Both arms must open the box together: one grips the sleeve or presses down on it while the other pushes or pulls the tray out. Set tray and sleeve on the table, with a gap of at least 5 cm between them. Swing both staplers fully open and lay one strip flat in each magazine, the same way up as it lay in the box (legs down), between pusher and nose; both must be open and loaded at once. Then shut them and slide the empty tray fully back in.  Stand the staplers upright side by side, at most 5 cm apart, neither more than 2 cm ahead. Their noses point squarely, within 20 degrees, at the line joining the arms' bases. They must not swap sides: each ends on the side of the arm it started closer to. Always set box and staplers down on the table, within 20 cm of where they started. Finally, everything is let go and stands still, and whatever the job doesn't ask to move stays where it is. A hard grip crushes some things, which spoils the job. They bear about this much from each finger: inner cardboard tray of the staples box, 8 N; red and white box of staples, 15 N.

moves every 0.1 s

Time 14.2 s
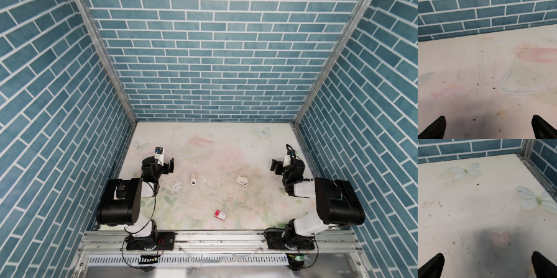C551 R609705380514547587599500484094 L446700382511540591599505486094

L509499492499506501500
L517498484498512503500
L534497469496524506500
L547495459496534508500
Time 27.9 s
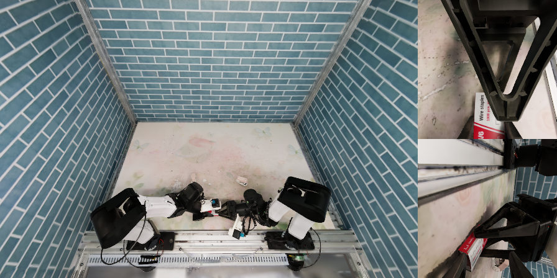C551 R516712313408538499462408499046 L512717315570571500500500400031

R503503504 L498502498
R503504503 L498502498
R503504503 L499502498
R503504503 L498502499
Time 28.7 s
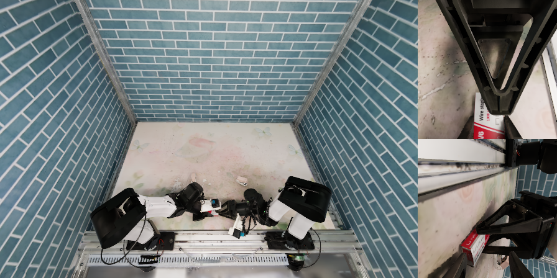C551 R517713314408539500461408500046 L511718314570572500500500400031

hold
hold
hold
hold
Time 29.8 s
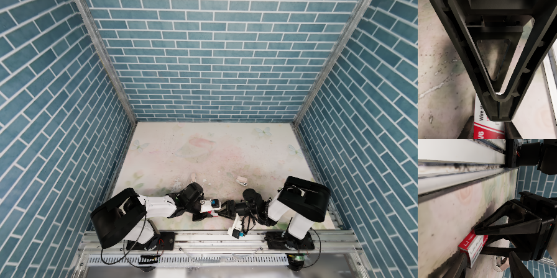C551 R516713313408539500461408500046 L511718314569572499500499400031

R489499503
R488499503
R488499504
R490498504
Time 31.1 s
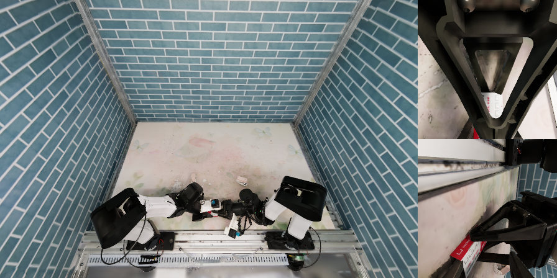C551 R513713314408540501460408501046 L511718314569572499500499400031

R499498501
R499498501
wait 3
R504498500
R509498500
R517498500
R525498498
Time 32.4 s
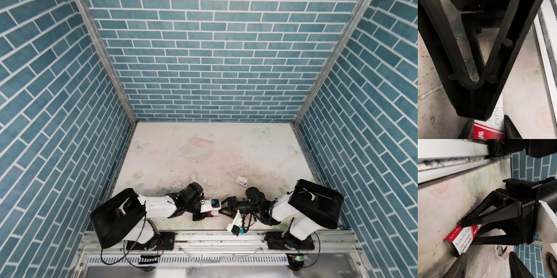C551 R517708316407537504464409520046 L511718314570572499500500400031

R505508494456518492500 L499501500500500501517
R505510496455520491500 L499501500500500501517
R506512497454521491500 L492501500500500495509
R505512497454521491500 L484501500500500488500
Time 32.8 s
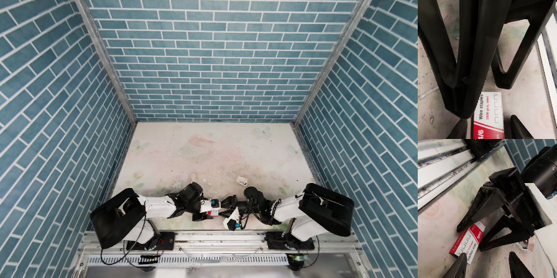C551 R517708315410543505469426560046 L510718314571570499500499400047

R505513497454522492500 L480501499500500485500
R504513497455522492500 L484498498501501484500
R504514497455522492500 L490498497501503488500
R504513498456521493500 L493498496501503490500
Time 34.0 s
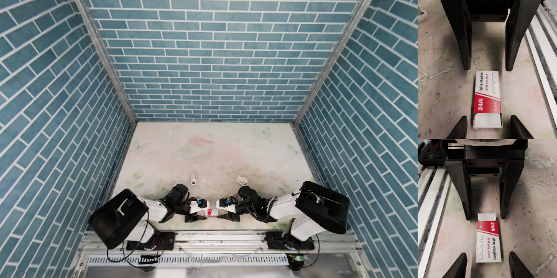C551 R517715314416554502501498600046 L504718314583556499500499400047

R503503496497499499500
R503503497
R503503496
R502503496
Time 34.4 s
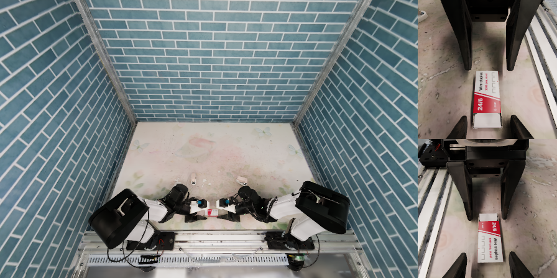C551 R517714314416554501501499600046 L504718314583556499500499400047

R503503497
R502503498
R502502499
R502501500
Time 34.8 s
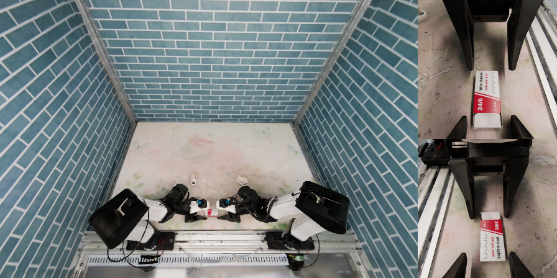C551 R517715313416554500500500600046 L504718314583556499500499400047

R501501500
hold
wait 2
R498503501
R497506503 L500500501
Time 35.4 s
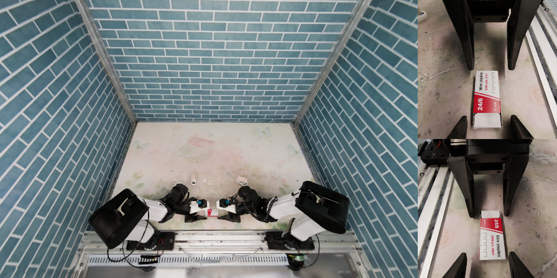C551 R518716313417555499500501600046 L504718314583556499500499400047

R495507504
R493503506502501501500
R490499507504501503500 L500499501
R489498507504501504500 L500498502
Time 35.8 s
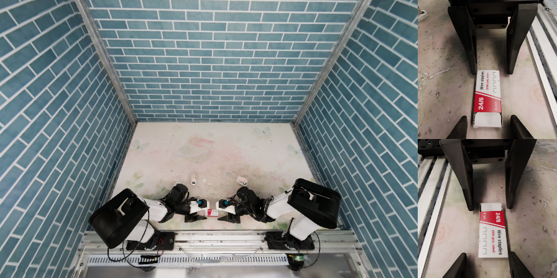C551 R518719313418557499500503600046 L504718314583556499500499400047

R489499507504501503500 L500499501
R491500506503501502500 L500499501
R494500505
R496499504
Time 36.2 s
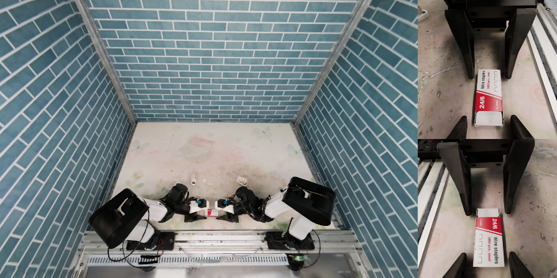C551 R516719314417555499500501600046 L503718314583556499500499400047

R497500503502501500495 L501498500500501500495
R497500503501501500495 L501498501500501499495
R497499503501501500495 L501498501500500499495
R497499503501501500495 L501499501501500499495
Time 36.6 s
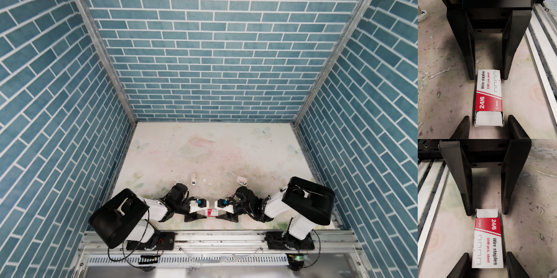C551 R516719315417555500500501600039 L503718314583556499500498400041

R498499502501501500495 L501499500501500500495
R498500502501501500495 L501499500500500500495
R499499501501501501495 L501499500501500500495
R499499501500500501495 L500499501501500500495
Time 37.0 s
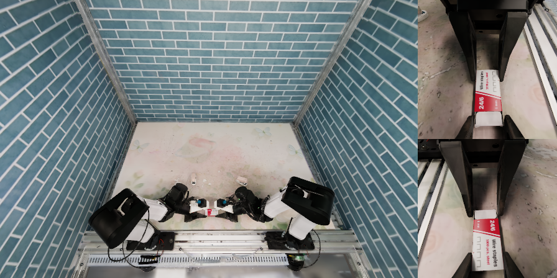C551 R515720315417555501501500600032 L503718314583556499500498400033

L500499501500500500495
L500499501500500500495
hold
hold
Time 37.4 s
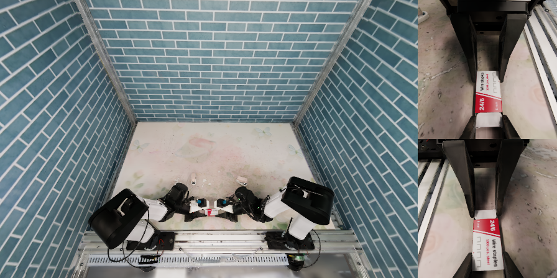C551 R515720315417555501501500600031 L504717314583556499500499400028

hold
hold
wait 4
R500498499
R500497499 L500498500
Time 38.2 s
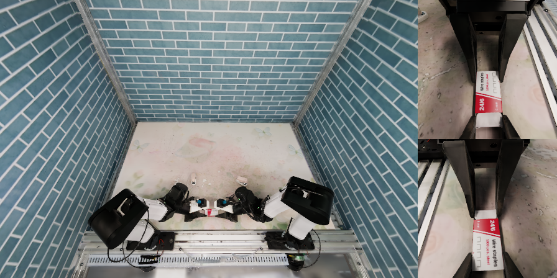C551 R515719315417555501501500600031 L504717314583556498499498400028

R511498499 L498498500
R522498499 L495499501
R532499499 L493500501
R537501498 L491502500
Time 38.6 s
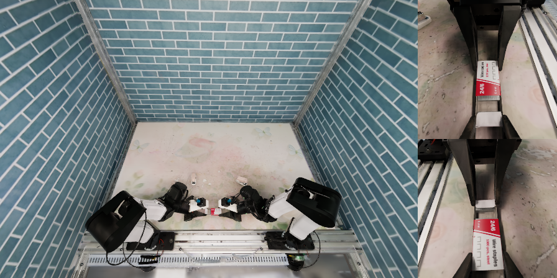C551 R521718316415553501502501600031 L503716315584555499499500400028

R535503496 L490504498
R532505495500499497500 L490505496
R528507493500498496500 L491505496
R523507492500497496500 L493504495
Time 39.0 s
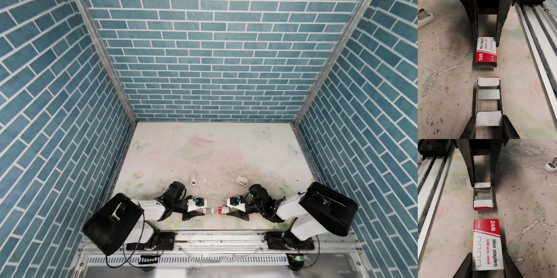C551 R529717317415552503503499600031 L501716315583555500500500400028

R520508492499497496500 L494504495
R518508492499497497500 L495503495
R517508491498498497500 L495503496
R516508491498498497500 L495503496
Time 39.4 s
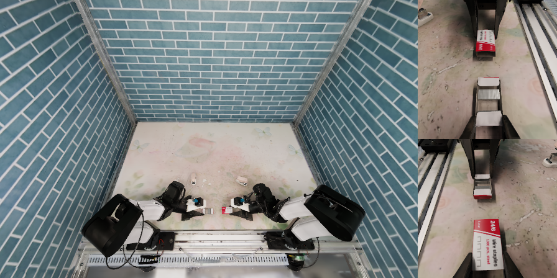C551 R533717317415552503503499600031 L500716315583556499499500400028

R515506491498498497500 L495503496
R512507492498498497500 L495503496
R510508491498498497500 L496505496
R508510491498498496500 L497506496
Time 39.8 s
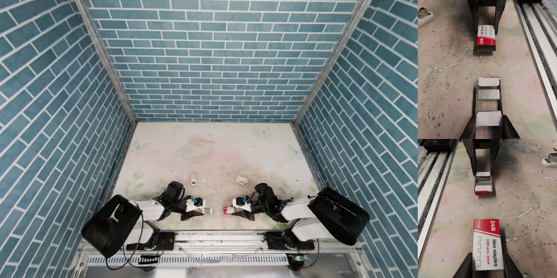C551 R535716317415552503502499600031 L500716315583556499499500400028

R507510492498498496500 L497506496
R506509493498499497500 L497506496
R506509493498499497500 L498505496
R506508494498499497500 L498505496
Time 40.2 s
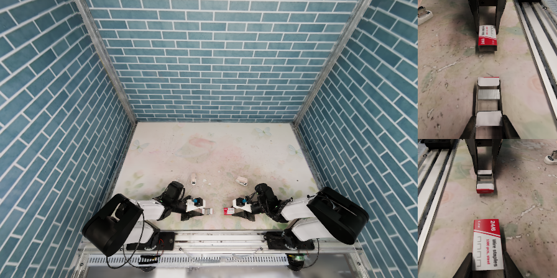C551 R535717316415553502502499600031 L500716315583556499499500400028

R505507494498499497500 L497505496
R505506495 L497504496
R504505495 L498502498
R503503497
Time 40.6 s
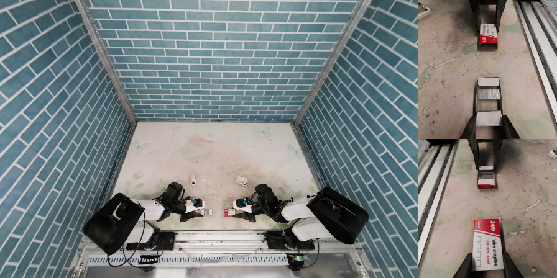C551 R536719315416555500501500600031 L499717314583556499499499400028

hold
hold
hold
hold
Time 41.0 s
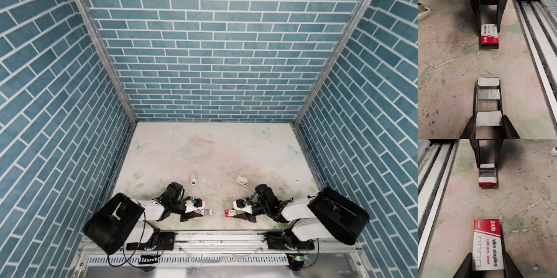C551 R536719314417555500500501600031 L499717314583556499499499400028

hold
R499499501501501501518 L500500500500500500519
R499499501501501501518 L500500500500500500519
R499499501501500501510 L500500500500500500511
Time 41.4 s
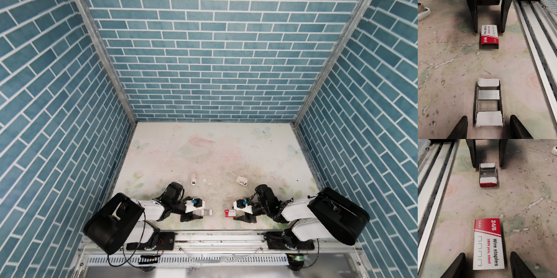C551 R537719314417555500500501600048 L499717314583556498499499400047

R499499502
R499499502
R499499502
R500495501 L499495500
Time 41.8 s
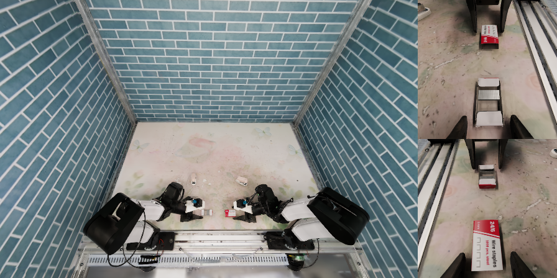C551 R536719314416555500501500600048 L499717314583556499499499400047

R501490500 L499491500
R502481500 L498481500
R504475499 L497473500
R515473515496510494500 L498478500
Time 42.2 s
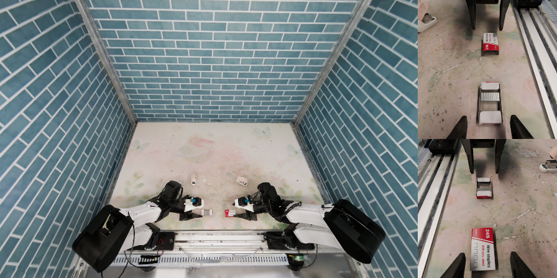C551 R536711316414551504502496600048 L498711315584554501500502400047

R528476529492521489500 L498489498
R539485540489530484500 L498500495495500503500
R544494543487534481500 L499501497497500502500
R546503543486534481500
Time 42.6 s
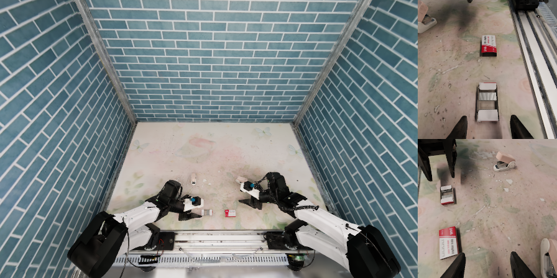C551 R546702331423558526529497596048 L498711314583555499499499400047

R547505545488534482500 L501497501
R543507542491524487500 L501497502
R538506539494514491500 L502496503
R529506529496506494500 L502496503
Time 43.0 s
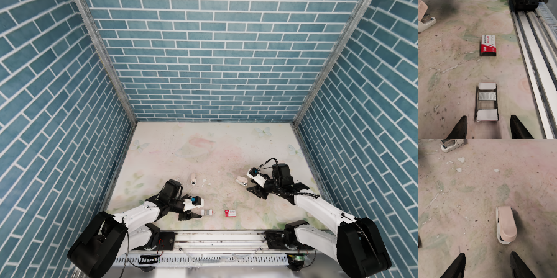C551 R559704345439570538554501584048 L498711314583556499499498400047

R518503520499500497500 L501498502
R506497509501496499500
R500496503501496500500
R498494501501497500500
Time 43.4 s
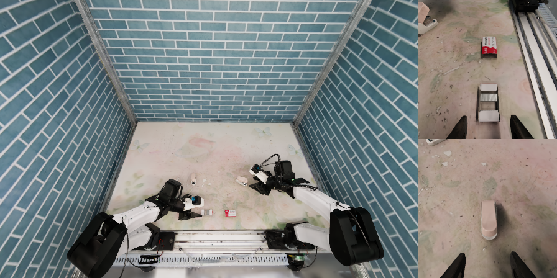C551 R562706348440571537554501584048 L498710314583555499499499400047

R499495500
R499495500
R499495501
R499496500
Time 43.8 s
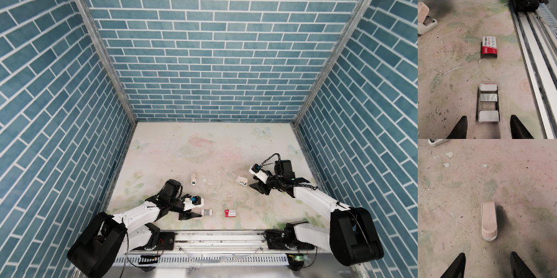C551 R562705348440571537553500585048 L498710314583555499499499400047

R500498500
hold
hold
hold
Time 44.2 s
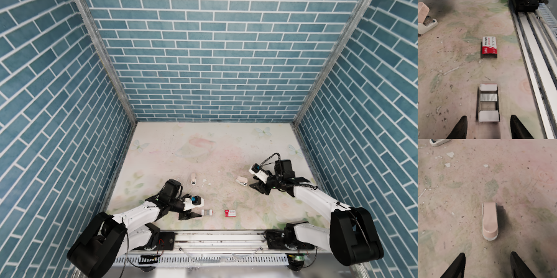C551 R562704348440571536552501585048 L498710314583555499499499400047

hold
hold
R495509505505500507500 L505499504495495502500
R489519510509500514500 L509498508490490503500
R485529511512500519500 L518496516482482505500
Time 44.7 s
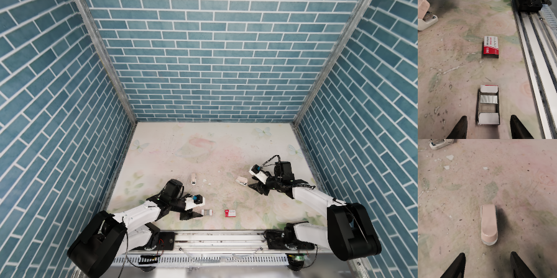C551 R561710349435566537552502585048 L500710315582557499504493400047

R482529513514500522500 L523495523475474506500
R483513518516500518500 L527495528471468508500
R485498522517500513500 L527495531469464508500
R489494518513501508500 L526495531468462509500
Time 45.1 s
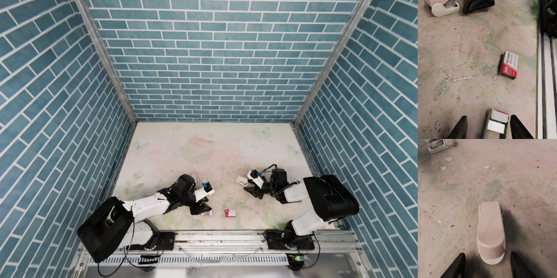C551 R557719352427554542552504586048 L509708322576564503530469410047

R492496510509501505500 L524497530466462509500
R493498504506501503500 L522499528465462510492
R495499500503501502500 L521501525464462511492
R497500498 L520503522464463512492
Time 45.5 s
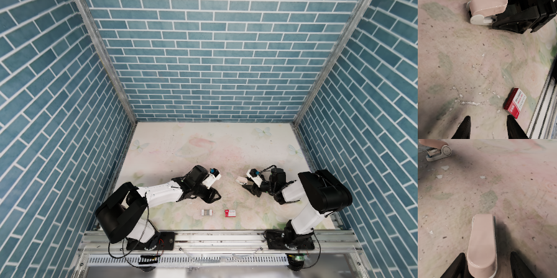C551 R555718355425549545552500586048 L519705332569572507560448439039

R499502497 L519503520463463512500
R499503496 L518504518463464512500
R499504495 L517505516463464513500
R500504496 L517505514462464513500
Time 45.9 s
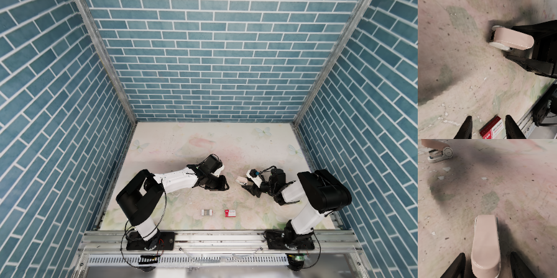C551 R555718354425548545551501586048 L529704341561579504578441482036

R501502499 L516505513462465513500
R501501501500501499492 L515505512461465514500
R501501501501501499492 L515506510461465514500
R501501501500500499484 L515505509460465514500
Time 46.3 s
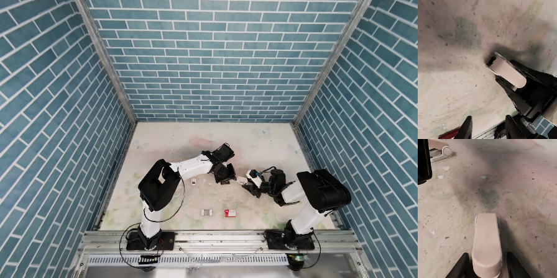C551 R555718354425548546552501585038 L538702350554584497582449527036

R501500500500500500484 L514505506459466514500
R500501500500500500484 L514505505458466513500
R500501500500500500484 L513505504458466514500
R501501500500500500484 L508505502460468513500
